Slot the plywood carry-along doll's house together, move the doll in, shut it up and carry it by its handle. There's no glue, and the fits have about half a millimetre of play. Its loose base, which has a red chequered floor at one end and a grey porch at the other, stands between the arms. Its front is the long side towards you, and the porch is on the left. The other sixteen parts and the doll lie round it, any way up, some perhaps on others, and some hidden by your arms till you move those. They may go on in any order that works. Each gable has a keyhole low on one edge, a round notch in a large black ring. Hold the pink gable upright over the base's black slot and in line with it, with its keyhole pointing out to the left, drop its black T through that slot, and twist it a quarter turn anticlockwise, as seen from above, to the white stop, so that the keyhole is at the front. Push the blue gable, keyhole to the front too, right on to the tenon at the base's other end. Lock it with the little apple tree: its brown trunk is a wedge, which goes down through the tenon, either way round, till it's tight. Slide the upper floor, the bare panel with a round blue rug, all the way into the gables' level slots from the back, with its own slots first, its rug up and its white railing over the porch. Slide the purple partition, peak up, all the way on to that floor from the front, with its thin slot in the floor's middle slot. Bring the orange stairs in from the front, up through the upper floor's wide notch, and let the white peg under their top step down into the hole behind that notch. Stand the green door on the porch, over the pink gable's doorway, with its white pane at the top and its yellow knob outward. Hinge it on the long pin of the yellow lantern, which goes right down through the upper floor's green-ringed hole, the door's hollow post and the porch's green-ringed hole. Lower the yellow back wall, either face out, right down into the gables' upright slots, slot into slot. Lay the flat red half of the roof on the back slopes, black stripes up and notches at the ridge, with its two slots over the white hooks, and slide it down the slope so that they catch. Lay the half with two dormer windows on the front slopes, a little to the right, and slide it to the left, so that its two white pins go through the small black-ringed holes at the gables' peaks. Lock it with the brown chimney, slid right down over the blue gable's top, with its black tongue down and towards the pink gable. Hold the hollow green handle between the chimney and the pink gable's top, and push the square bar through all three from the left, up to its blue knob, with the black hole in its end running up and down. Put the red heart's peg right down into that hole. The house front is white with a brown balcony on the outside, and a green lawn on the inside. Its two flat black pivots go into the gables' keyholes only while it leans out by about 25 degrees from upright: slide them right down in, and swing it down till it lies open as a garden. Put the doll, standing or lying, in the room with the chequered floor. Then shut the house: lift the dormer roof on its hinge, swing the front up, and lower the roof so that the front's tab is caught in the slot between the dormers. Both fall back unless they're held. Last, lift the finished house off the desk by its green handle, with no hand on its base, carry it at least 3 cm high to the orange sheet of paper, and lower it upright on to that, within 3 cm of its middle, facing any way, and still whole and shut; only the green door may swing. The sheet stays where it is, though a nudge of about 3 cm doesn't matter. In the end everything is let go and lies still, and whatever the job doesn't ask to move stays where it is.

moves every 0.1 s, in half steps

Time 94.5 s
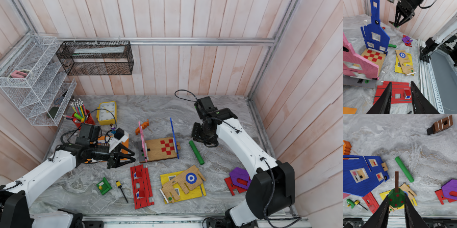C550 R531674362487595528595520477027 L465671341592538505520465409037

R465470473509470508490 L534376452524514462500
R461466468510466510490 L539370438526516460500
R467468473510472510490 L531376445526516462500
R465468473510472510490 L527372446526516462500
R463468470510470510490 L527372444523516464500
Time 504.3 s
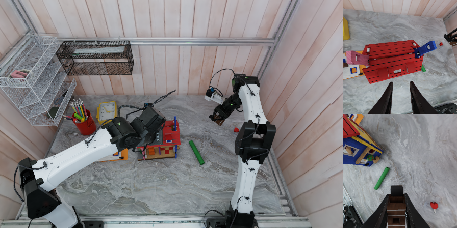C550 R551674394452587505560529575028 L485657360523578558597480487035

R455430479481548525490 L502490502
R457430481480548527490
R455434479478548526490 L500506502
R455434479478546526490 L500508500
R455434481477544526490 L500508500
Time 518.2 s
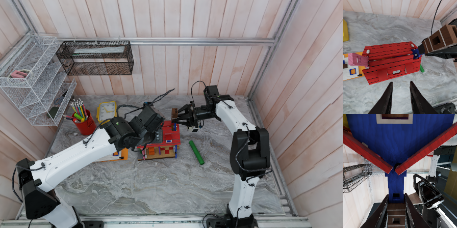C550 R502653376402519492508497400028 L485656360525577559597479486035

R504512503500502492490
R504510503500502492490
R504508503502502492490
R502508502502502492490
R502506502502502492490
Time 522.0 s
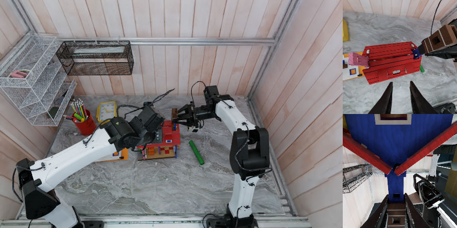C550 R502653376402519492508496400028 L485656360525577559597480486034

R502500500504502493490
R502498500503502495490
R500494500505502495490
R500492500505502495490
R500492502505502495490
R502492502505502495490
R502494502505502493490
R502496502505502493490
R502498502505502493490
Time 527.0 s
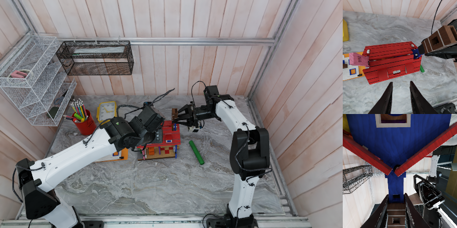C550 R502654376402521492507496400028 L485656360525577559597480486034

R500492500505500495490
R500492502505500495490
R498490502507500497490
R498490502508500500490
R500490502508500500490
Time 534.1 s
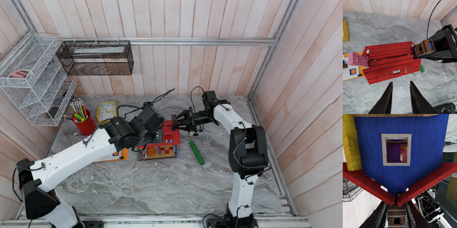C550 R502664376404526493507497400031 L485656360525577559597480486034

R500496500500498500507
R498488498
R498484498
R498482498
R500484498
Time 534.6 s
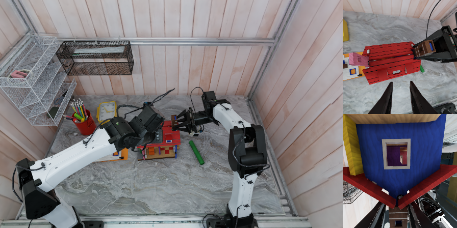C550 R502665376404528492507496400038 L485656360525577559597480486034

R498486498
R498488498
R498490498
R500490500
R500492500
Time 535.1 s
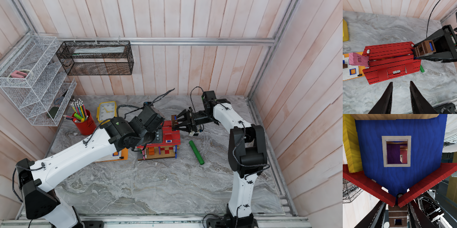C550 R502664376404527492507497400038 L485656360525577559597480486034

R500494500
hold
hold
hold
R514498493 L489488486497504504500
R527494487498498500500 L477478471495508505500
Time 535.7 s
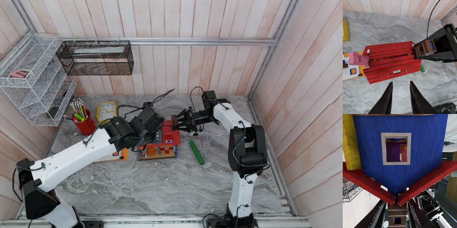C550 R502664376404526491508497400038 L484656360524578558597481486034

R536490491 L453486458494514509492
R540490496 L436492453496522509492
R531502496494500499500 L430496453496524507495
R523514496490500498500 L424514471495524513500
R518516502492500498500 L429530490494524519500
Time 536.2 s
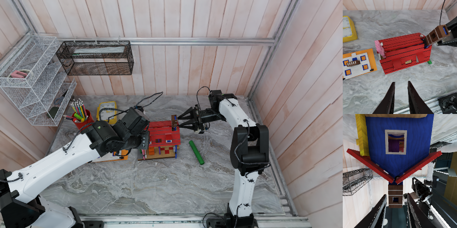C550 R508660376404526492508499400038 L472657354523581554597487479026

R516512509494502499500 L425544497493526523500
R515514509494502499500 L444534497496522520500
R509514506494502499500 L445526499497524518500
R505516503492500498500 L444520505497524518500
R504516503492500498500 L428528512496524520500
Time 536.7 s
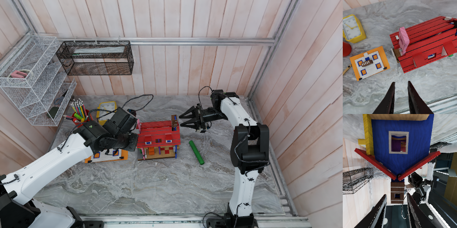C550 R510659377404526493507500400038 L460664356516585549596499471026

R504516503492500498500 L444522507497520516500
R504516503492500498500 L444524505495522515500
R502514500494500499500 L444520507495524515500
R502510500 L428526512492524519500
R502504500 L445520508493520515500
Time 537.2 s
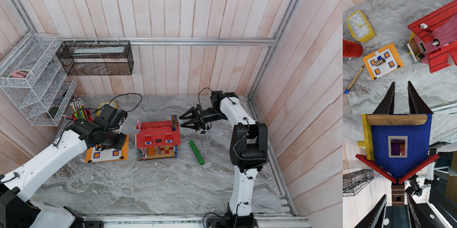C550 R510661377404526492508497400038 L443671361507589544592511464026

L446522504491522515500
L443528501489524514500
L426538502484524517500
L443532499487522514500
L446530495486524511500
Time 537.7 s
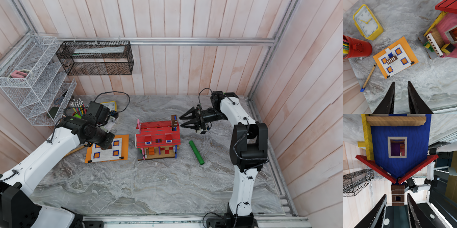C550 R510661377404526492508497400038 L429674363501592540588519456026

L442536495482526511500
L427542496479524512500
L446538493482522511500
L450536486480524508500
L444534483480526506500
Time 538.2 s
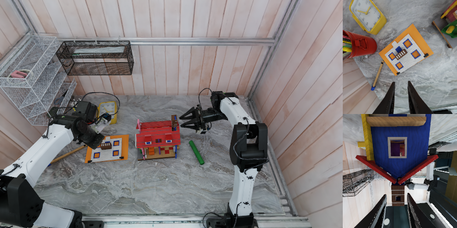C550 R510661377404526492508497400038 L417679365496594533582522448026

L430538482478526506500
L446534483481522504500
L451534478480526500500
L450534476480526498500
L434538473478526498500
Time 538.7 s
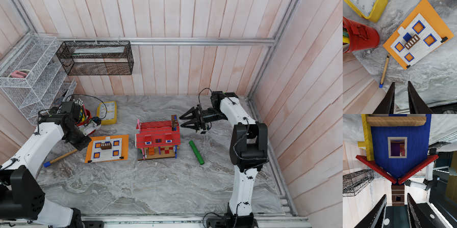C550 R510661377404526492508497400038 L400684363493597524576521438026

L452534474480524498500
L457534471480526496500
L455532469481528492500
L442534464479528492500
L455530469482524490500
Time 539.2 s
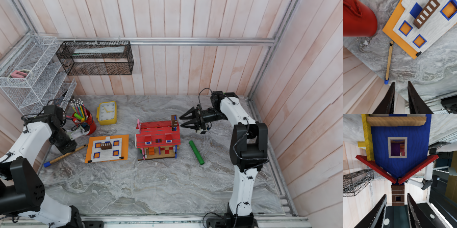C550 R510661377404526492508497400038 L385689359493599514570515430026

L460528468484526491500
L458524467484528487500
L446524465484528487500
L457520471486524487500
L456512483490524488500
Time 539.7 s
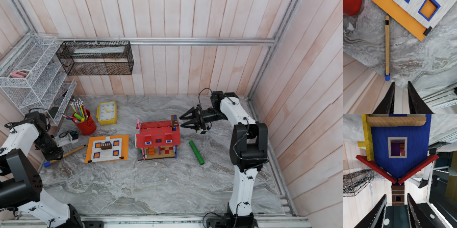C550 R510661377404526492508497400038 L372695353496600505563506422026

L451508490492524488500
L440510492491522486500
L451510488490518488500
L470510506494514491500
L486508520495512493500
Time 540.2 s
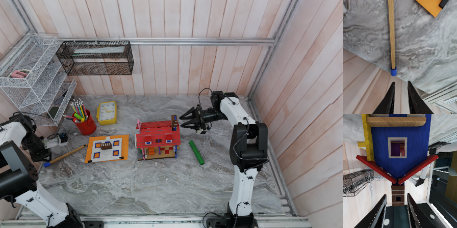C550 R510661377404526492508497400038 L360697352498600501558502418026

L488508530497508495500
L489510526497506495500
L494508519496504497500
L497504514496504497500
L502506509497504495500
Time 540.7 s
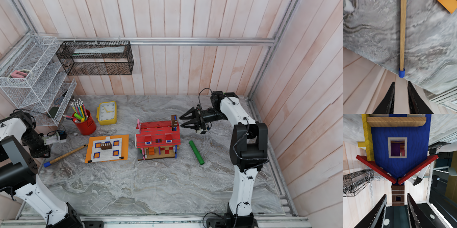C550 R510661377404526492508497400038 L356699357497600500556502417026

L507512505497504495500
L512518502497502493500
L512520502497502493500
L514524501497502493500
L515522499495502493500
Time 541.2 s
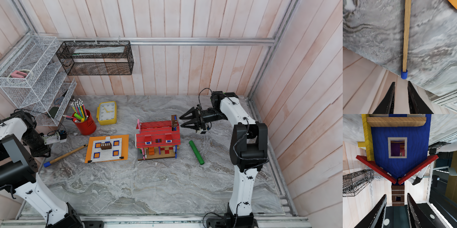C550 R510661377404526492508497400038 L354700359497600501556502417026

L517518495496502491500
L518516493496502491500
L518512493496502491500
L518512493496502491500
L520512492496502491500
L518512493495502493500
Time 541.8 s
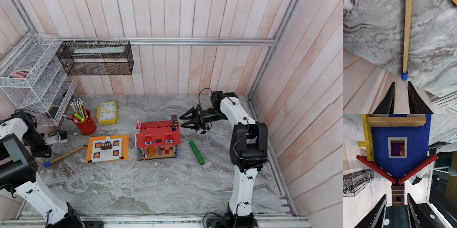C550 R510661377404526492508497400038 L355702359497600500556501417026

L518508493497502493500
L513504496497502493500
L509502498
L504500499
hold
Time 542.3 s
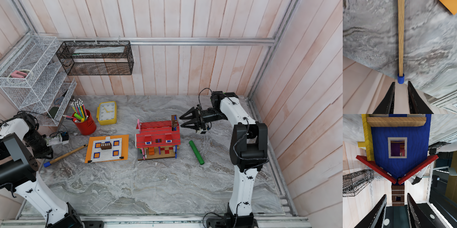C550 R510661377404526492508497400038 L357703358501600498555498417026

L500496502
L497496504
L497496504
L497496504
L497496504
L497496504
L497496504
L497496504
L492514509505500503500
L489530514507500505500
L491548513505500505500
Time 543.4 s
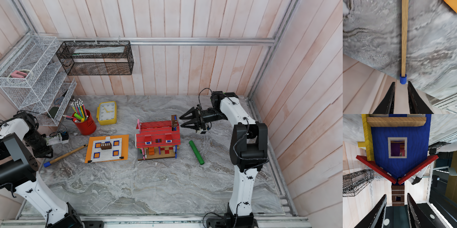C550 R510661377404526492508497400038 L356704359499600500555501416026

L497558504
L500556498
L500544498
L500534498500498500500
L501530496
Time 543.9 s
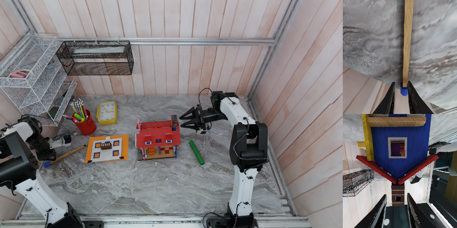C550 R510661377404526492508497400038 L356711360499600501555501416026

L504532493
L506528491
L506528489
L506528489496498497500
L506530489
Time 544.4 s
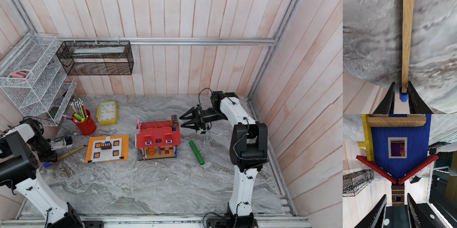C550 R510661377404526492508497400038 L356714359499600500555500416026

L506524491
L504520491
L504514491
L504514491
L504514491
L506514491
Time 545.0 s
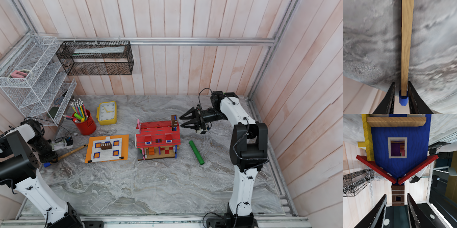C550 R510661377404526492508497400038 L356715359500600500555500416026

L504512491
L501508496
L500504500
hold
hold
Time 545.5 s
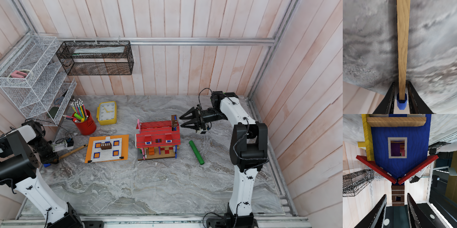C550 R510661377404526492508497400038 L357717358500600499555499416026

hold
hold
L500500498498500500474
L500500498498500500474
L500500498498500500491
L500500498500500500491
L500500498500500500491
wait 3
R507490485511502496500 L504480491496500497491
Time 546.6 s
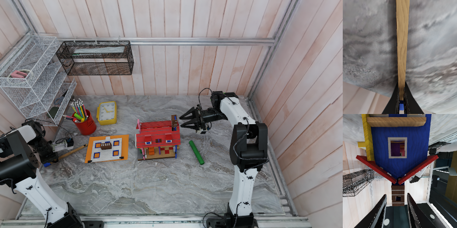C550 R510661377404526492508497400038 L357717358500600499555499416009

R512480470522502492500 L509460484493500496491
R520466443531502486500 L516440481493502496491
R523446427542502484500 L516420489498504502491
R519446432542500484500 L509416496503504505491
R516462432542498484500 L533430490505506505492
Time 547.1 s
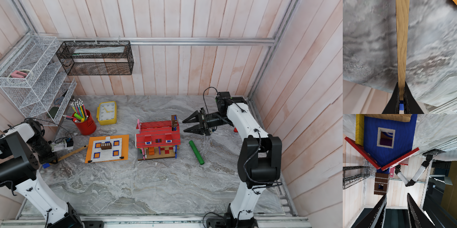C550 R513655366406534498507514401038 L361711354504600493554492416009

R512482431538498481500 L554452482505510505491
R510496429535498478500 L568472475504512503491
R505494432537498479500 L577472481504512499492
R506496440539498479500 L574464498509510498492
R502504439537496479500 L580456508513510494492
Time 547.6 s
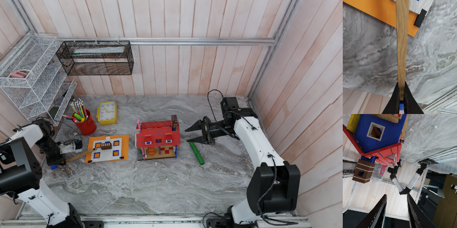C550 R515653352410544504510530405038 L375707351504600493546492412009

R501506455530496482500 L566458507511508494492
R500510459531496480500 L569456503510508492492
R500514459533498478500 L571454504510508490492
R500518451535498476500 L583448504513510488492
R503510466530498483500 L565456503510508490492
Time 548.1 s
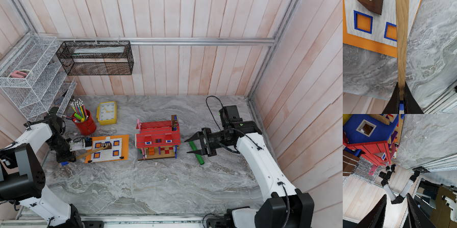C550 R515655341416554509518543411038 L389701352509600497539494408009

R503510476530500483500 L563452500510506490492
R502518478531500480500 L568452497510508490492
R500522467533500476500 L580444497513510488492
R502510478528502483500 L564450498512508490492
R502508488532504484500 L562450494512506490492
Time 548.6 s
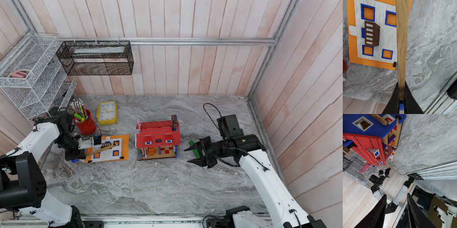C550 R515658335422560514525552418038 L401695352514599500532496405009

R502514492532504482500 L567450493512508490492
R499518485536504481500 L577442493514510489492
R498508487540506481500 L586436486515514487492
R499502496544508484500 L583436484515512487492
R497498504544510484500 L581434483517512487492
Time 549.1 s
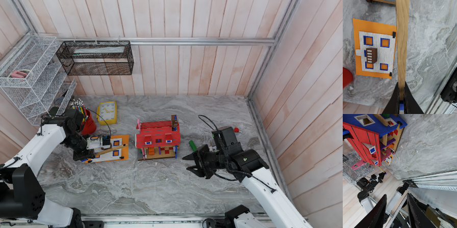C550 R513661328429566524534563430038 L416688349520598503522499403009

R494492509545512489500 L579432481519512487492
R491484513546512493500 L580430479521512486492
R491478516547514497500 L576430476523512486492
R488468518551516502500 L575430472525512487492
R486462520552516506500 L573430470525514487492
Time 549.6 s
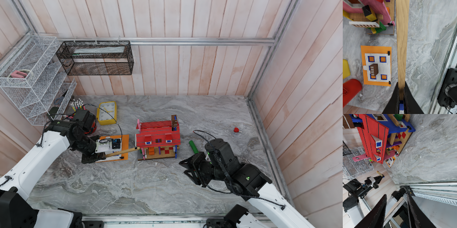C550 R511661325432564536539573444038 L430679344526596509512506401009

R486456522551516510500 L569434469525512485492
R481444525554518515500 L568434465527514485492
R475434524559518520500 L567434462530514483492
R481440525549518520500 L548446475525510487492
R481430525550520524500 L532456484523508488492
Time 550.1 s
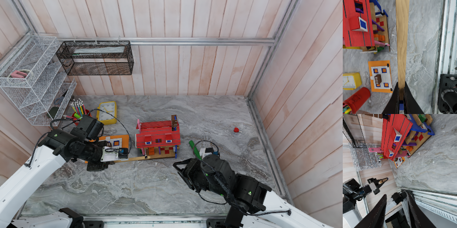C550 R505657323430549553537587468038 L444669334534592517500518402009

R475420522553520529500 L525466489520506490492
R462418509561518530500 L519472496518504491492
R456418504566520529500 L512474500516502493492
R453422499566524525500 L504478511513498494492
R451426499567526523500 L504482513513498496492
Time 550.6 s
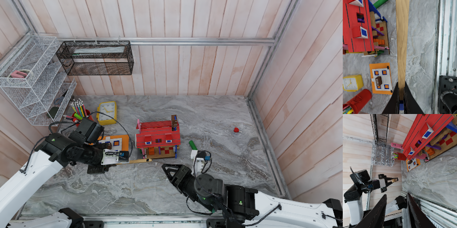C550 R494650319427524564531595499038 L447667332537591518498520402009

R448446496558524518500 L504482513513500496492
R447458498550522514500 L504482513513500496492
R459460500540518516500 L502482513513500496492
R465466513529514516500 L500484510511500496492
R473468525519512516500 L501490506507500497492
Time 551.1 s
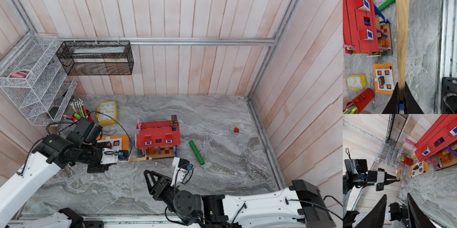C550 R480653317430510571536591522038 L447665333539590522498525403009

R474472529513508515500 L501496504
R476478528510506512500
R478470520509502516500
R485466515507500516500
R489464514505502515500
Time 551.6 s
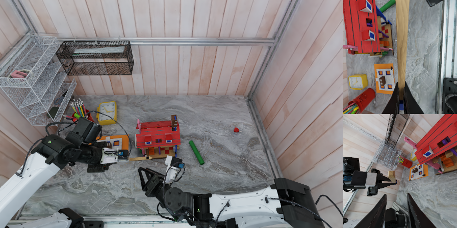C550 R475656321432510573539589525038 L447665334539589523499526403009

R495464515503502515500
R495468515502502513500
R497474518502504511500
R495478515502504511500
R495478513502502511500
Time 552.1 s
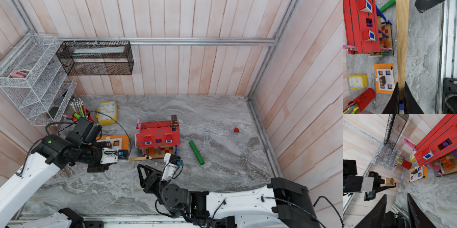C550 R474657324434510574540588524038 L447665334539589523499526403009

R498474508502502513500
R501466504503502515500
R500466502503502515500
R500466502503502515500
R502466502503502515500
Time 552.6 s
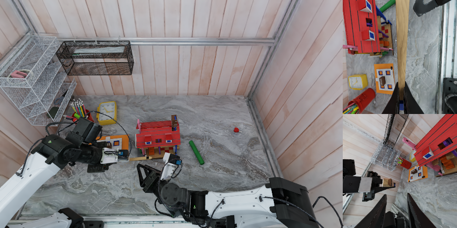C550 R474657325433510574540589524038 L447665334539589523498526403009

R502468502504502513500
R502476502502502509500
R504484503501502506500
R504490503
R506496501
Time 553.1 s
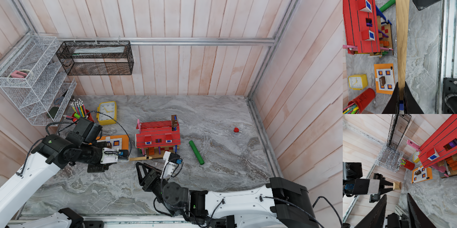C550 R473654325433506574536590525038 L447665334539589523498526403009

R506498501
R504498501
hold
R500504500
R500504500
R500504500
R500504500
R500504500
R500504500
hold
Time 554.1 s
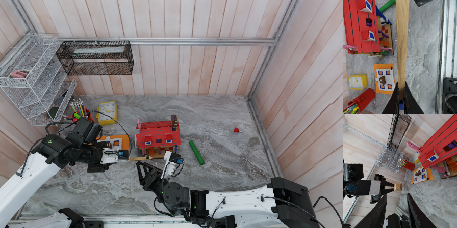C550 R474653325434506575535590525038 L447665334539589523498526403009

hold
hold
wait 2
R497500504500498502500
R496498507499496504500
R492500511
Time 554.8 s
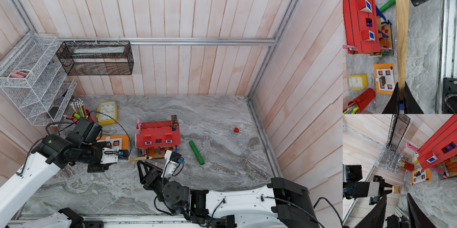C550 R474653326434506575536590524038 L447665334539589523498526403009

R488500510
R482500507
R478500508
R476500507
R476496509
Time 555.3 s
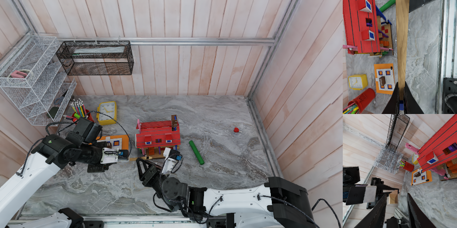C550 R473654329434507575536590523038 L447665334539589523498526403009

R478498510
R479498512502498502500
R482500509
R485498503
R488498500
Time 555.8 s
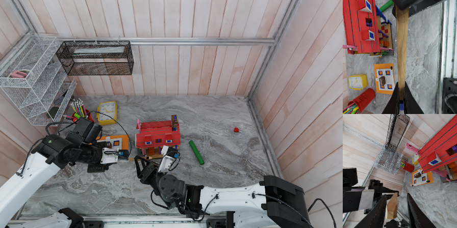C550 R471654331435507575536590523038 L447665334539589523498526403009

R488496500
R488498500
R488498500
R492498498
R496498499
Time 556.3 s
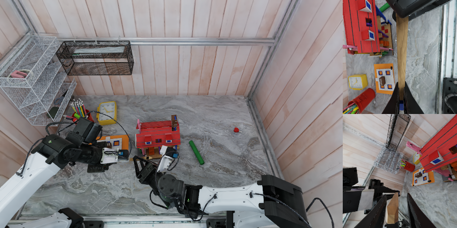C550 R470654331434506575535591524038 L447665334539589523498526403009

hold
hold
hold
hold
hold
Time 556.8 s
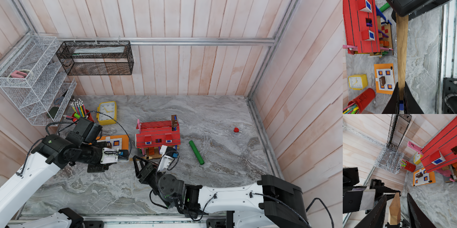C550 R470654331433505574534591524038 L447665334539589523498526403009

R500502500498500500462
R500502500498500500462
R500502500498500500484
R500502500498500500492
R500502500498500500492
R500502500498500500492
hold
